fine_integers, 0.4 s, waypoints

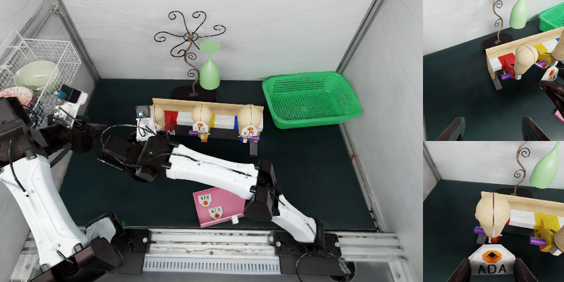R 251 176 276, 89 9 -45, 11 -99 2, 45. L 226 319 344, 76 -35 -55, -42 -91 -2, 61. Camera -153 -1 861, 54 1 -84, 2 -100 0
25069,17596,27640,-26329,-1640,-16211,4521,22582,31879,34352,25462,-5785,13706,6104

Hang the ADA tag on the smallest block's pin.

24995,17433,28020,-26270,-1559,-16240,3947,22614,31894,34301,25474,-5765,13636,6202
